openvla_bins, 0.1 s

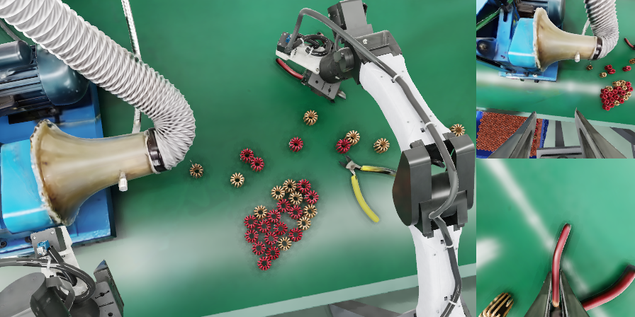R 142 -165 1057, -39 4 92, 41 -89 21, 11. L -214 163 713, -16 -33 93, 96 -29 6, 53. Camera 1012, 0 -21 -98

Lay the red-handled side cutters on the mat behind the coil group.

128 128 126 128 128 128 0 128 128 128 128 128 128 144
